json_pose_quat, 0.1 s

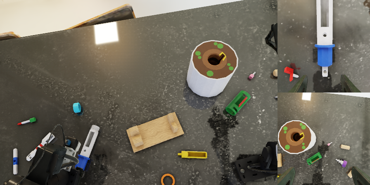R 274 -395 324, 48 -1 -88, 0 -100 1, 92. L 129 261 70, 24 -16 -96, -51 -86 1, 56. Camera 5 8 844, 39 -2 -92, -24 -97 -8
{"right": {"position": [0.274, -0.395, 0.324], "rotation": [0.005, 0.969, 0.002, 0.249], "gripper": 0.092}, "left": {"position": [0.129, 0.261, 0.070], "rotation": [0.045, 0.954, -0.262, 0.140], "gripper": 0.056}}

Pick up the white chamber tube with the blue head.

{"left": {"position": [0.136, 0.257, 0.058], "rotation": [0.041, 0.953, -0.263, 0.141]}}
